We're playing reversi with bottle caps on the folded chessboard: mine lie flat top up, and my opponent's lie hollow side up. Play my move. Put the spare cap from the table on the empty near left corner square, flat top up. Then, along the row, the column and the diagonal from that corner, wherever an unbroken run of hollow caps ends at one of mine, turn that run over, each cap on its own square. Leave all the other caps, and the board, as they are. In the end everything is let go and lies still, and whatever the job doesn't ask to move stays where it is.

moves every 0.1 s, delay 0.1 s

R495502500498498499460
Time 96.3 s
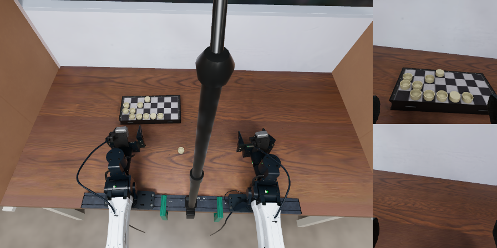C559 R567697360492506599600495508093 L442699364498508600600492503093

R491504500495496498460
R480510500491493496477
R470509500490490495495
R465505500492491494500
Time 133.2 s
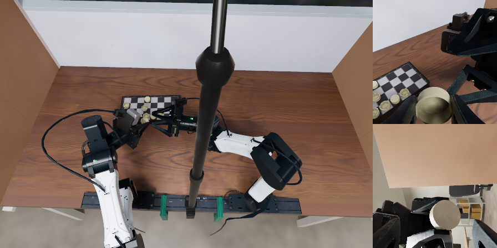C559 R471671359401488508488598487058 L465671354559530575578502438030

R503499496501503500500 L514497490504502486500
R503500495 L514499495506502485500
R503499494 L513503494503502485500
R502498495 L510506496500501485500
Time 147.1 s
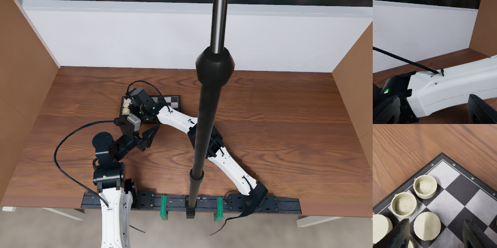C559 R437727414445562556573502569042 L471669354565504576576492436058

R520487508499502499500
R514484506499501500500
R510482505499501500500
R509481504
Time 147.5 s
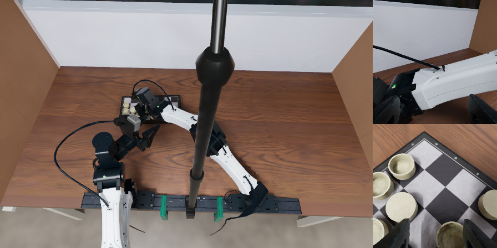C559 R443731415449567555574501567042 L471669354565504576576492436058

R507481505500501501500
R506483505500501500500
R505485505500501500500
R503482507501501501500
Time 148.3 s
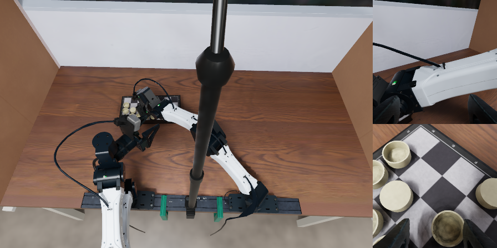C559 R445733415452570552574501567042 L471669354565504576576492436058

R502489507
R502490507
R502490507
R502490507
R502492506
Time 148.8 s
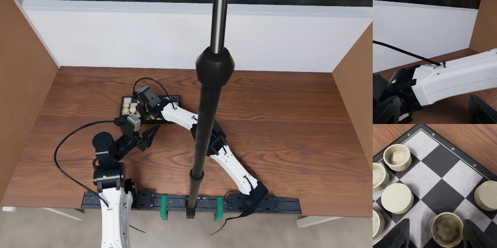C559 R445731415451570553574501567042 L471669354565504576576492436058

R502495504
R501498502
R500498501
hold
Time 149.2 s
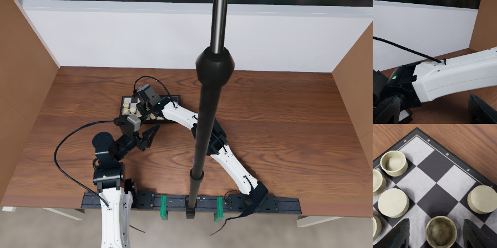C559 R446730417451569553575501567042 L471669354565504576576492436058

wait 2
R501500501501500499500
R501501501
R502505502501501498500
R503508503501502498500
R503508503501502498500
R503511503501502497500
R503514502500501497500
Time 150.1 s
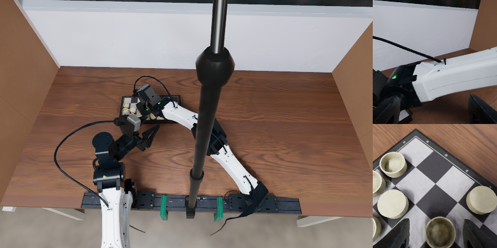C559 R446730417452569554575501566042 L471669354565504576576492436058

R502515502
R502516502
R502516502
R502514502
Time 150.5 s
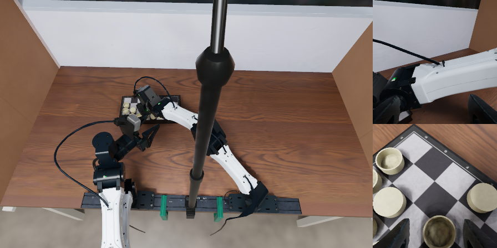C559 R446732417453570554575501566042 L471669354565504576576492436058

R501513502
R501513502
R501512502
R501511502
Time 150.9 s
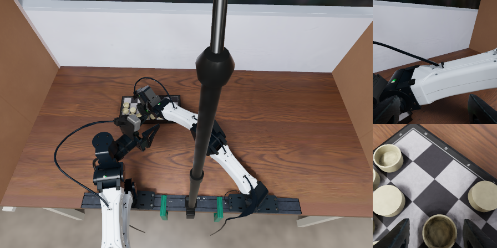C559 R446733417453570553575500566042 L471669354565504576576492436058

R501509502
R501509502
R502509502
R502506501
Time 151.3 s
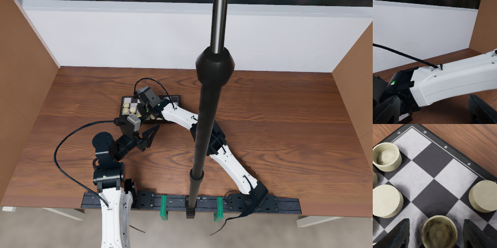C559 R446734417453570554575500566042 L471669354565504576576492436058

R502503501
hold
hold
hold
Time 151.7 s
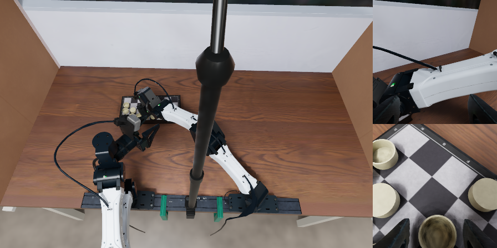C559 R446735417454570554576500565042 L471669354565504576576492436058

R501502500500500499495
R501502499500500499495
R500501499500500499492
R500501499500500500492
R500501499500500500492
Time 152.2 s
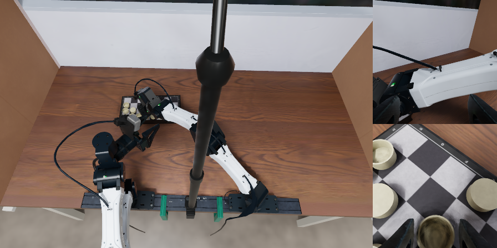C559 R446735418454570555576499565033 L471669354565504576576492436058

R500502498499500500492
R500502498499500499492
R500502498499500500495
R500501499499500500495
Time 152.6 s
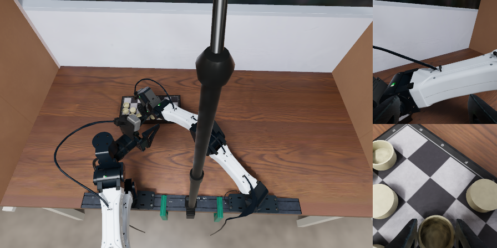C559 R446735418454570555576499565029 L471669354565504576576492436058

R499492499501500501506
R498483500502500502500
R498473500503500503500
R497463501504500505500
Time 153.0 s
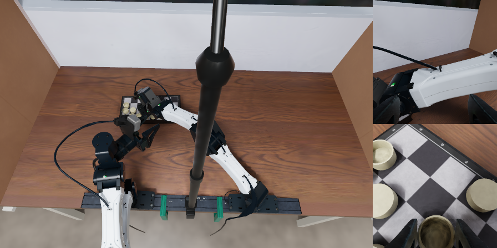C559 R446735418454570555576499565029 L471669354565504576576492436058

R497455502504500507500
R496448502504500508500
R498442498500499513500
R499438495495499518500
R504437488489498522500
R506439481485497524500
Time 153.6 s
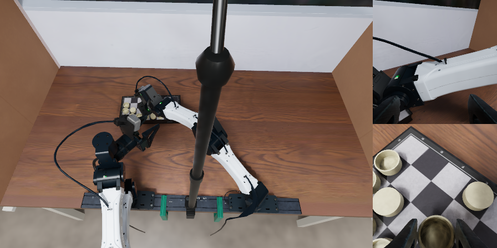C559 R448729417450569553576505565029 L471669354565504576576492436058

R509440472483496524500
R509439466483496525500
R504446471487496521500
R505446470487496520500
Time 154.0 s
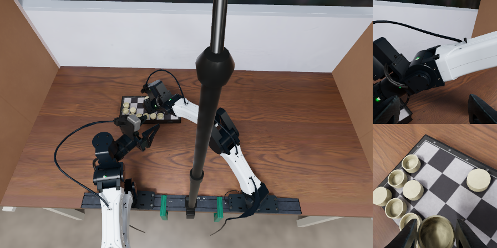C559 R453720411438566542573529562029 L471669354565504576576492436058

R508447467486495520500
R508453472487496517500
R509447471487496519500
R511445468486496520500
